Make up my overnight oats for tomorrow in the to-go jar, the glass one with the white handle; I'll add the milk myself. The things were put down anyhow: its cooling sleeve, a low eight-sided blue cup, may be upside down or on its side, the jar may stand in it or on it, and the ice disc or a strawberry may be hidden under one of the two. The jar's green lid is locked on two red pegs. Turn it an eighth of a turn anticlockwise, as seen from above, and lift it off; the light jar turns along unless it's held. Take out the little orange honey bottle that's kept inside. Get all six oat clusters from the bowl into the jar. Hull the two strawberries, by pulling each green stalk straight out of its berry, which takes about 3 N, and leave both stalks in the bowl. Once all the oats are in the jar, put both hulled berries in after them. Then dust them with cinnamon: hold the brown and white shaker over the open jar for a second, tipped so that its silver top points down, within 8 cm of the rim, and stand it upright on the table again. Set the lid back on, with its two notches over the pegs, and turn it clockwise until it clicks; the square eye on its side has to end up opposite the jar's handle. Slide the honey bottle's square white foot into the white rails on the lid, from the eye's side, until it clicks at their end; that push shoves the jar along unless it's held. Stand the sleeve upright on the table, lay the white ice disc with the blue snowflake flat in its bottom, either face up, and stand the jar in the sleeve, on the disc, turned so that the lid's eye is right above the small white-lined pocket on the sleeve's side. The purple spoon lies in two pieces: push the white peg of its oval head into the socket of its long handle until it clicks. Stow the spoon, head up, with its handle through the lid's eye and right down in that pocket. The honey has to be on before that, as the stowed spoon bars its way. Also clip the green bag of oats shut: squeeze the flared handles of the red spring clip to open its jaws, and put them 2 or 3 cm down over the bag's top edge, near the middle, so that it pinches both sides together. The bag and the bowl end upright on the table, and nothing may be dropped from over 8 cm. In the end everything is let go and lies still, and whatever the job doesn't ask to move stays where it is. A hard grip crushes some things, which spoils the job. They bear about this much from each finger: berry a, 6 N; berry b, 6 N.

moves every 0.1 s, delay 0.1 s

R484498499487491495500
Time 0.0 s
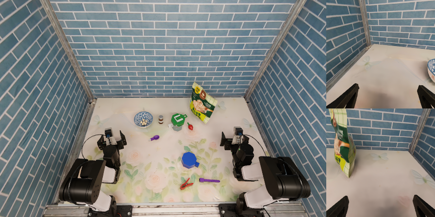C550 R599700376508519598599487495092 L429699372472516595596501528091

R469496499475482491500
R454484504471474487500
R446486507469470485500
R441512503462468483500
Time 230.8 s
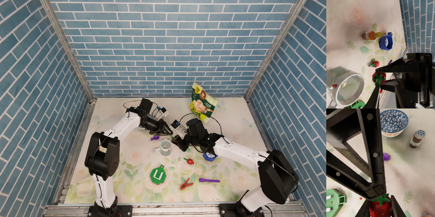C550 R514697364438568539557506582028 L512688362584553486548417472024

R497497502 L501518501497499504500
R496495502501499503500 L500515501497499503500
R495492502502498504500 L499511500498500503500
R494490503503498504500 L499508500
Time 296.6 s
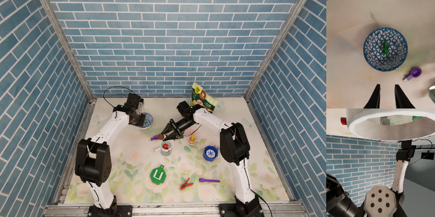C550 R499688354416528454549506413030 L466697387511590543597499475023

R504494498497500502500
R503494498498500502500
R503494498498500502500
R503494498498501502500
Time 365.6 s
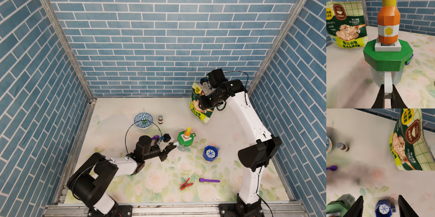C550 R555664395484589543593500536049 L519697353587528541543499410010

R502500501 L534483507504495497491
R502500501 L533482506504494496491
L534482506504493496491
L541482506504493495491
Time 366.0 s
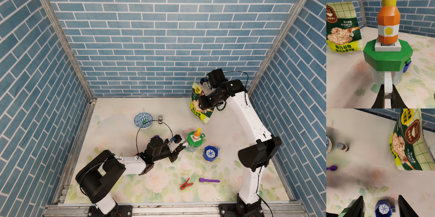C550 R555664395484589543593500536049 L530697352586529542544500410010

L534482505504495495491
L533481503504495494491
L534479502504494493491
L541478501504493492491
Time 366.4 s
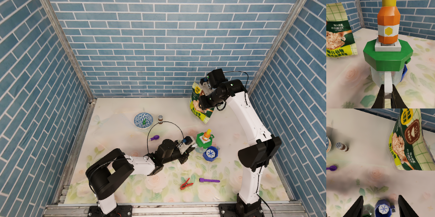C550 R555664395484589543593499536049 L542696350585529543545500411010

L535478501504495493491
L528488501504496493491
L519496504503496493491
L516501506503495493491
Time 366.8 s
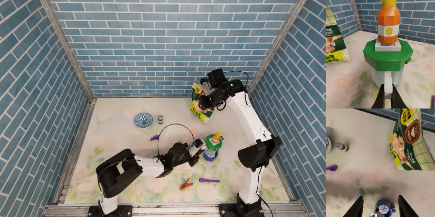C550 R555664395484589543593499536049 L552697346586529543545500411010

L513495507504495492491
L512486506505497490491
L511477507507498488491
L509479508506498488491
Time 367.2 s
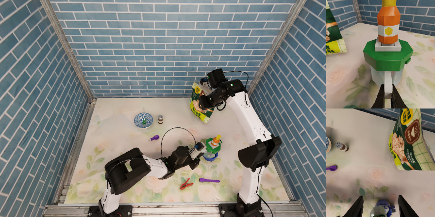C550 R555664395484589543593499536049 L554705346583533545547500412010

L508481507506498489491
L507483507506498490491
L506485506505498491491
L505487506505498491491
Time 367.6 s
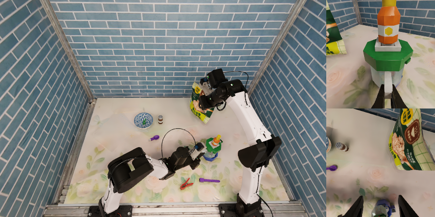C550 R555664395484589543593499536049 L555706347584530545547500412010

L505489505505498492491
L504488505504498493491
L503487505504498493491
L503487504504498494491
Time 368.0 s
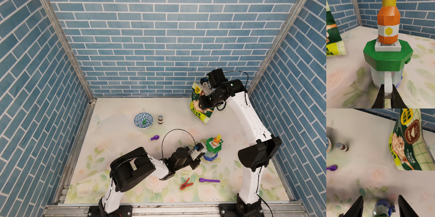C550 R555664395484589543593499536049 L555706347584528546547500412010

L503487504504498494491
L503487504503498494491
L503487504503498494491
L503487504504498494491
L503487504504498494491
L503487504503498494491
L503487504503498494491
L503487504504498494491
L503487504504498494491
L503487504504498494491
L503487504503498494491
L503487504503498494491
L502487504503498494491
L502487504503498494491
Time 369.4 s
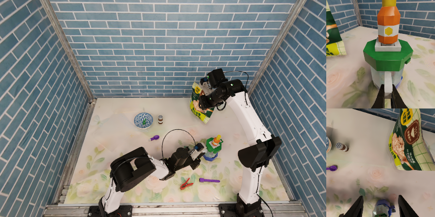C550 R555663395484589544593499536049 L555706347584528546548500412010

L502487504503498494491
L502487504503498494491
L502487504503498494491
L502487504503498494491
L502488504503499495491
L502488502503499496491
L502491501502500497491
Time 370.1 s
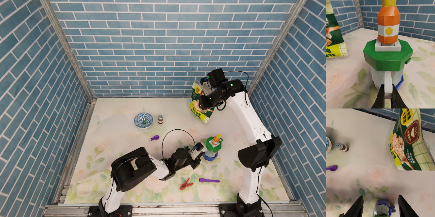C550 R555663395484589544593499536049 L555705348584525547549500413010

L502493501
L502494500
L502494500
L502494500
L502494500
L502494500
L502494500
L502495500
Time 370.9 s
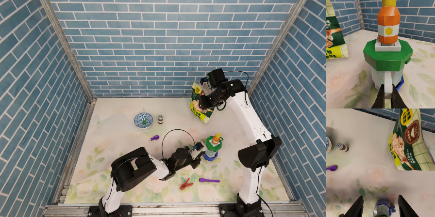C550 R555663395484589544593499536049 L555705348584524548550500413010

L502496500
L502496500
L501496500
L501497500
L504499500
L506500500
L507501500
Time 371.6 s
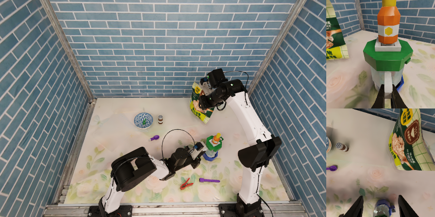C550 R555663395484589544593499536049 L556704349585523548549500413010

L509502500
L509502500
L509500501
L506498501
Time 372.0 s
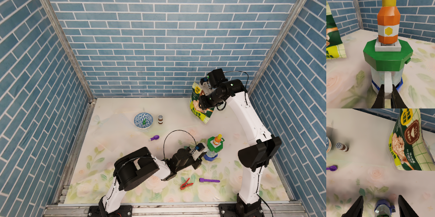C550 R555663395484589544593499536049 L558706348585524547549500413010

L504496502
L503496502
L503496502
L502496502
L502496502
L502497501
L502497501
L502497501
L502497501
L502497501
L502497501
L502498501
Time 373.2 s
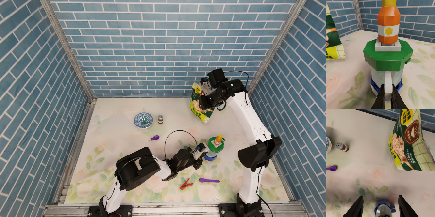C550 R555663395484589544593499536049 L559706348585523548549500413010

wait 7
L498501499
L497501498
L497501498
L497502498
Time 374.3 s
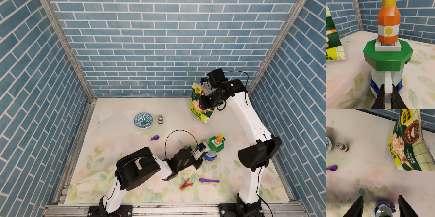C550 R555663395484589544593499536049 L559706349585522548549500413010

L497502498
L497503498
L497503498
L496503498
L496503498
L496503498
L496503498
L496503498
L496503498
L497503498
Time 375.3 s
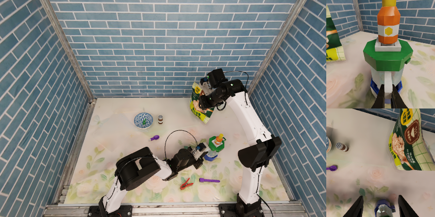C550 R555663395484589544593499536049 L559705348585522548549500413010

L497502499
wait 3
L499502500
L500504500
L500504500
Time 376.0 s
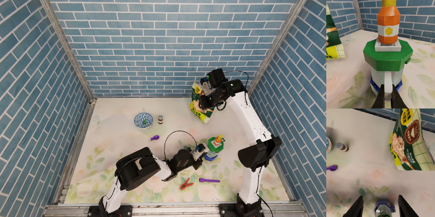C550 R555663395484589544593499536049 L558707348585523548549500413010

L500507500
L500512500
L499514500
L499513499
